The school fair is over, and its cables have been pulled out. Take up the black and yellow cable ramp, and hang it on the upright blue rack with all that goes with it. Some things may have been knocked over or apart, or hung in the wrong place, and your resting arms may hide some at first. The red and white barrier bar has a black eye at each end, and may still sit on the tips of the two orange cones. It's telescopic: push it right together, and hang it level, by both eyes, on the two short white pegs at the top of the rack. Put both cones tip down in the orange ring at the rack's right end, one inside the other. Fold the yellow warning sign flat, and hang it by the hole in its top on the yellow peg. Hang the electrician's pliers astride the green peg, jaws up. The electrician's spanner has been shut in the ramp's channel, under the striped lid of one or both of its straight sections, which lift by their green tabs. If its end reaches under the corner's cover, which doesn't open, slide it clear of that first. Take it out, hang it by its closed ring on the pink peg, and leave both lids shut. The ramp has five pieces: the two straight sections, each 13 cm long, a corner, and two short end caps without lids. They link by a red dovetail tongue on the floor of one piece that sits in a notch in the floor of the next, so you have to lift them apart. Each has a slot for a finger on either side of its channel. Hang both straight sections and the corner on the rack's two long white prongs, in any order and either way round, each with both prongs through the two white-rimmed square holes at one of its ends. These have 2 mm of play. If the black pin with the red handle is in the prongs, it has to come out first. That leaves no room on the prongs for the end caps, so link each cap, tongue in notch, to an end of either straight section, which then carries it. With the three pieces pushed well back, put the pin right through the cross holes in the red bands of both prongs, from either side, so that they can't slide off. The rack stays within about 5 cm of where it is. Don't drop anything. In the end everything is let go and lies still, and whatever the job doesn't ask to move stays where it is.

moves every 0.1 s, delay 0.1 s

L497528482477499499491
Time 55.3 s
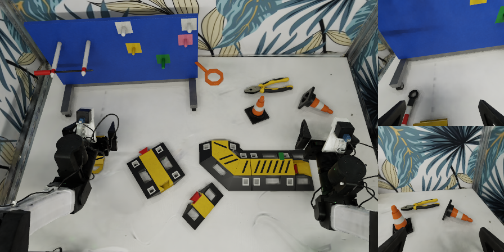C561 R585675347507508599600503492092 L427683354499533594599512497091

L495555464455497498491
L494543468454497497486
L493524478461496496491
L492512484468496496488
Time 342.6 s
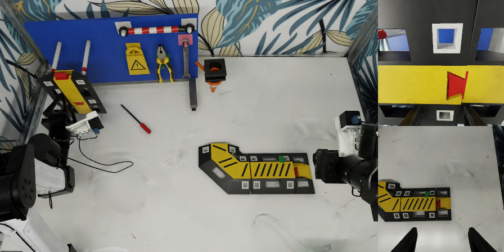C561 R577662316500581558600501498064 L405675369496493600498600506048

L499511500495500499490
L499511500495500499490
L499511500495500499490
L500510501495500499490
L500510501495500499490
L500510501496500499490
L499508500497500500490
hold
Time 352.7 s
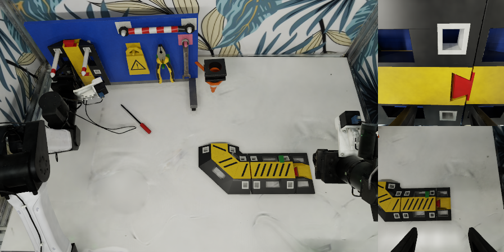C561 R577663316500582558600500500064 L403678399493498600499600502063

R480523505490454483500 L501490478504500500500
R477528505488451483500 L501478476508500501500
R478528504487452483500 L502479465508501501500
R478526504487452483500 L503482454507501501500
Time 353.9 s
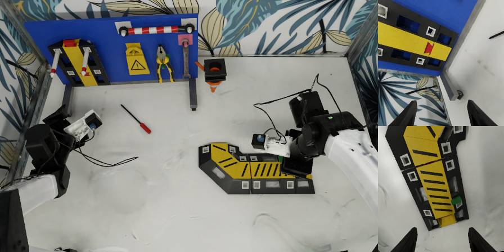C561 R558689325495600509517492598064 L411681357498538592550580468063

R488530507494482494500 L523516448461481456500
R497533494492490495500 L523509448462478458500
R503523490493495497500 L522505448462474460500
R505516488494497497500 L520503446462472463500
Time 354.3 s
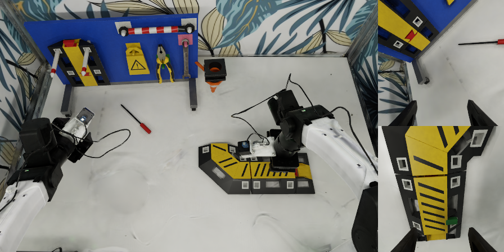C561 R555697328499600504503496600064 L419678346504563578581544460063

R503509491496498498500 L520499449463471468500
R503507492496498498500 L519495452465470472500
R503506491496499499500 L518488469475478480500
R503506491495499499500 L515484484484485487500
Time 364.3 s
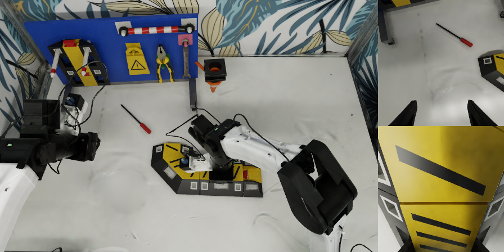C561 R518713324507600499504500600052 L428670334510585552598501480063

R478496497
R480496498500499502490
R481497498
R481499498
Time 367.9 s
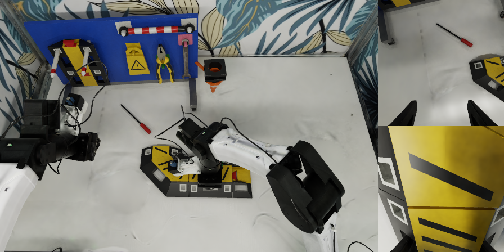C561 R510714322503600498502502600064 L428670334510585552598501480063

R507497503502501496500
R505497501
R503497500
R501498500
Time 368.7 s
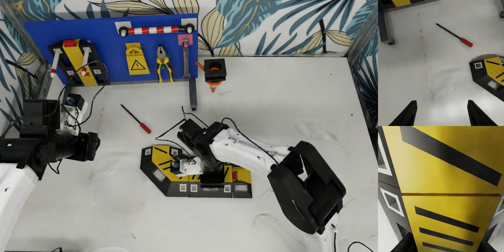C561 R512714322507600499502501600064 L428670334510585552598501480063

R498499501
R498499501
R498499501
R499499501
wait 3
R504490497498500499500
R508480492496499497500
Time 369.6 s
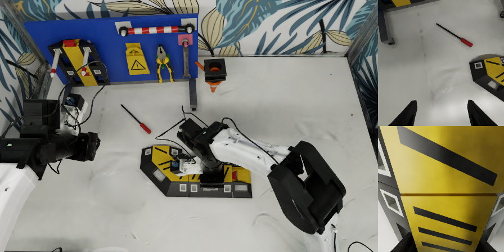C561 R512713322507600499502501600064 L428670334510585552598501480063

R511471489495500496500
R512466487495500495500
R504460501502509503500
R495456515509518511500
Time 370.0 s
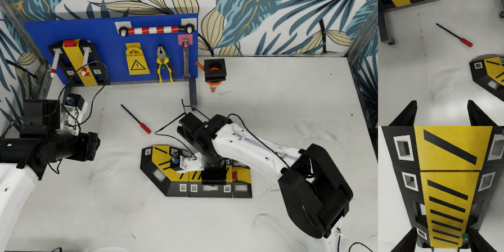C561 R513702322507600498504502600064 L428670334510585552598501480063

R515458512512528513500
R539463505512535514500
R558472495510539513500
R563479492509540512500
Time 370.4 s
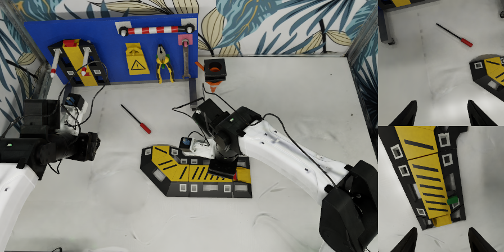C561 R524687322496599512535491593064 L428670334510585552598501480063

R557481494510540513500
R554482496510539514500
R553481497511539515500
R552480498511538516500
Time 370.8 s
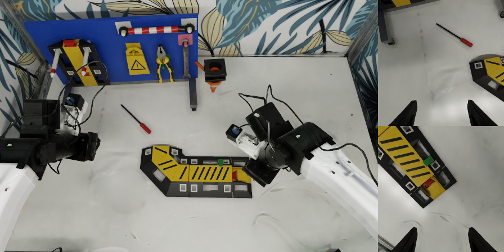C561 R545678319492596527571487569064 L428670334510585552598501480063

R549480498511537516500
R547480499511536517500
R548480500512535517500
R549480501512535516500
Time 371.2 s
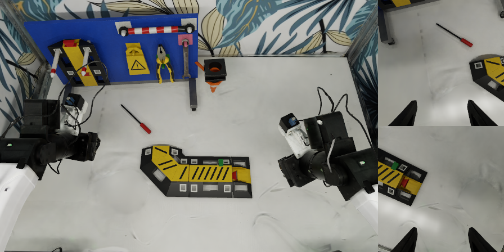C561 R564668316493589545594492532064 L428670334510585552598501480063

R544484502511530512500
R539487503509524509500
R521496505505513506500 L511504496498489499500
R508502507503506504500 L522508492497478498500
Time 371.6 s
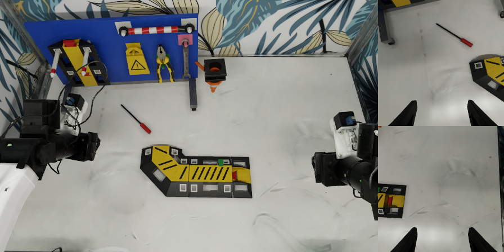C561 R579661314502583556600498499064 L428670334509585552598501482063

R497504508501500503500 L550514485495479498500
R496505509501499503500 L565520479493483497500
R496505509501498502500 L571526475490486498500
R496505508 L569528473489487500500
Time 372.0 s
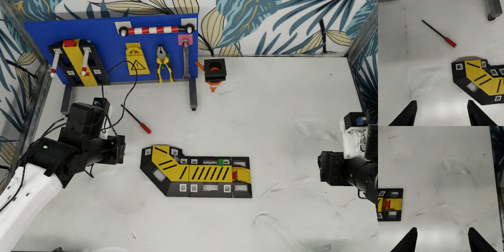C561 R579661314501583556600499498064 L452674328508587548599497488063

R497504508 L568524474489488501505
R498503507 L568519475491489502505
R499500505 L566518475491489503500
R500499503 L564519474490490504500
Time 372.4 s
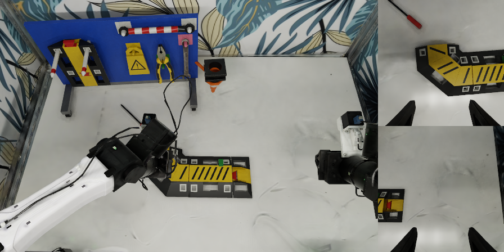C561 R579663316500582557600501499064 L479681320507592538600497491067

L562520472490490506500
L559521471489491507500
L561520472490492507500
L561520473491494507500
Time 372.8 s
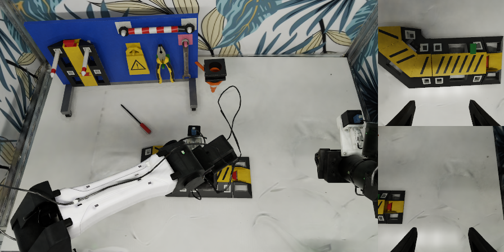C561 R579662317500582557600501500064 L505687313504595530600498495067

L561521483495497502505
L560523492498500498500
L526531497497499502500
L499537500496497507500
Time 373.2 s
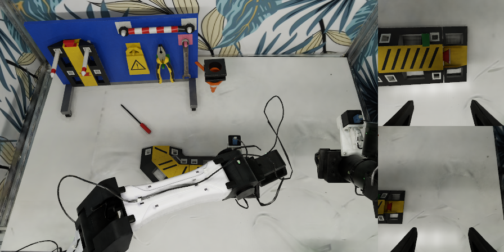C561 R579663317500582557600501500064 L527693310508596528600493494072

L484530498496497508500
L484522497496498508500
L488515496497499506500
L490512495498499505500
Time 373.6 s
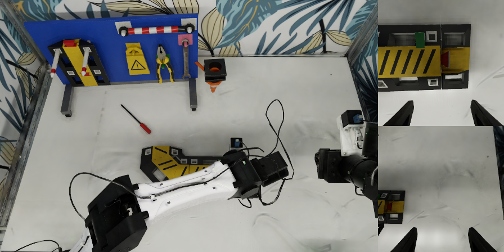C561 R579663317500582557600501500064 L525697311505596527600496496072

L491512495498499505500
L490512495497499506500
L491510495498500505500
L493508496498500504500
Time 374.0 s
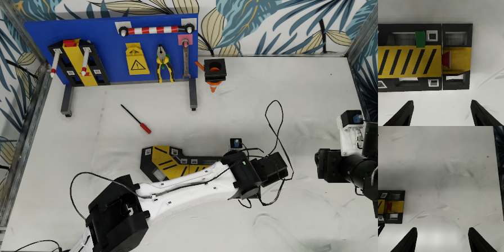C561 R579663317500582557600501500064 L525699311503596526600498497072

L494504497499500503500
L497501498
L498501498
hold
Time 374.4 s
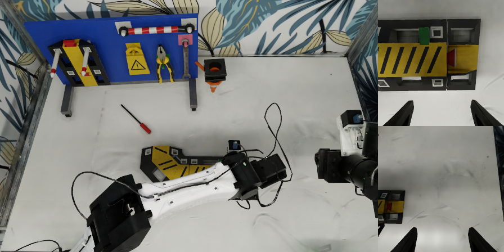C561 R579663317500582557600501500064 L523700310501597525600500497072

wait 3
R499500500
R497500500501501500500
R497500500
R498500500
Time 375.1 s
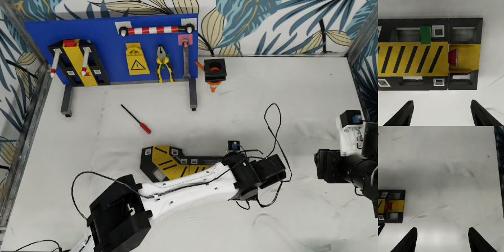C561 R578663317499582557600501501064 L523700310500597525600500497072

hold
R501500499501503500500
hold
hold
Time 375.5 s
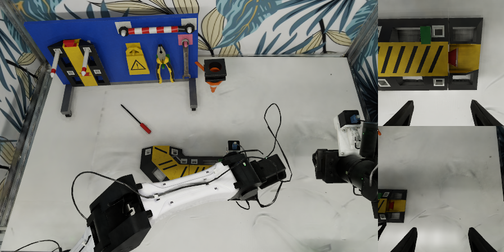C561 R577662317499582557600501501064 L523700310500597525600500497072

hold
R502502500
R501502501
hold
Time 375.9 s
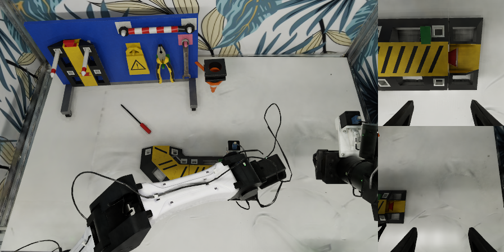C561 R578663316500582557600501499064 L523700310500597525600500497072

hold
hold
hold
hold
hold
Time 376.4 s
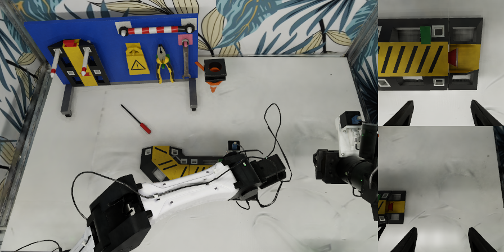C561 R578663316500582558600501499064 L523701310500597525600500497072

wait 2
L502503504501500499500
L504508508502500497500
L503512509502501498500
L502512509502501498500
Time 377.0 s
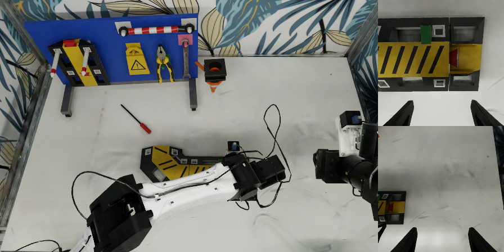C561 R578663317500582558600501499064 L523703310500597526600500497072

L502508509
L500506508
L499506506501500500500
L497506505
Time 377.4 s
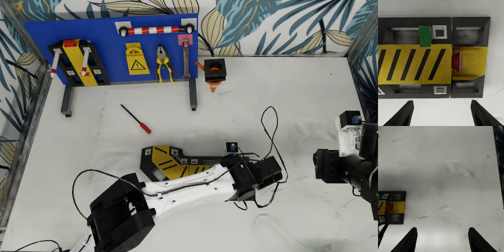C561 R578663317500582558600501499064 L522706311500597526600500497072

L497506505
L496506504500500501500
L498503505
L500500505
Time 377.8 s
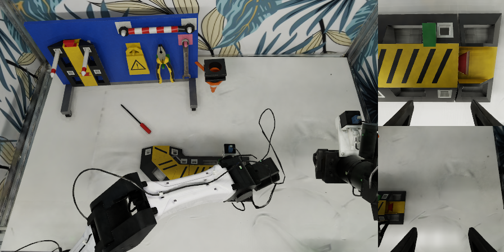C561 R578663317500582558600501499064 L521708311499597526600502498072

L501499505
L501499504
L502499505
L502499505
L502499504
L502498503
L503497502
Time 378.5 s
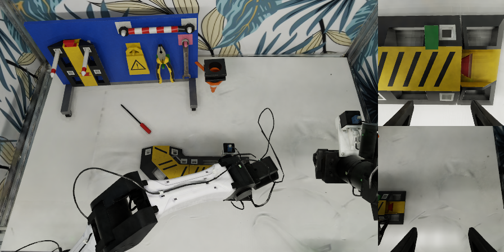C561 R578663317500582558600501499064 L520708312498597526600502498072

L503497501
L502497501
L501498500
hold
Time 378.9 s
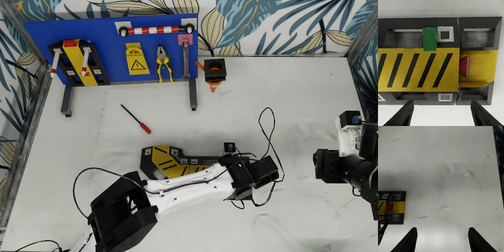C561 R578663317500582558600501499064 L521708312499597526600502497072

hold
L503502501500500499500
L505505503500501498500
L505508504
L503510504
L501512503
L500513501
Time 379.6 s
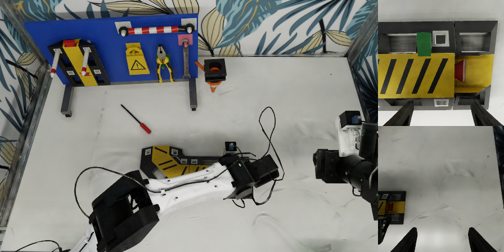C561 R578663317500582558600501499064 L522709314501596527600500497072

L499511500
L497513498
L495514498
L494514498
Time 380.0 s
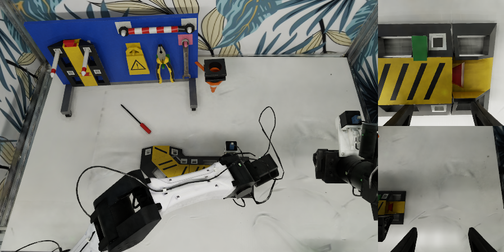C561 R578663317500582558600501499064 L523711315502596528600499496072

L494512498
L495510498
L496509497
L496508497
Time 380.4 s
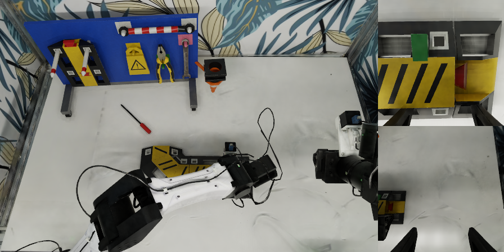C561 R578663317500582558600501499064 L523712315502596528600499496072

L496508498
L496507498
L497505498
L499503498
